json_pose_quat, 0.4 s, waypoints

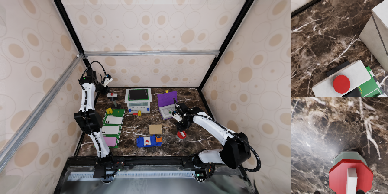R 209 -205 113, 4 6 -100, 47 -88 -3, 37. L 468 349 255, 48 -31 -82, -54 -84 0, 0. Camera -130 60 887, 64 -1 -76, -1 -100 0
{"right": {"position": [0.209, -0.205, 0.113], "rotation": [0.024, -0.969, -0.244, -0.028], "gripper": 0.037}, "left": {"position": [0.468, 0.349, 0.255], "rotation": [0.083, 0.916, -0.270, 0.287], "gripper": 0.000}}

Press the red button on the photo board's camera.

{"right": {"position": [0.189, -0.231, 0.113], "rotation": [0.000, -0.971, -0.237, 0.003], "gripper": 0.036}, "left": {"position": [0.467, 0.349, 0.254], "rotation": [0.083, 0.916, -0.270, 0.286]}}
